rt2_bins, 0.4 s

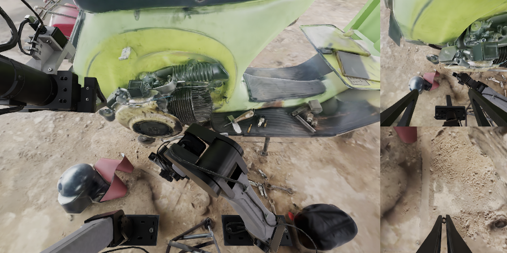R 229 120 39, 17 39 -90, 90 -44 -3, 9. L 272 256 505, 48 1 -88, 0 -100 -1, 92. Camera 61 7 747, 51 -1 -86, 0 -100 1

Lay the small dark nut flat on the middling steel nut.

0 124 88 128 130 127 128 242 128 128 128 128 128 128 0
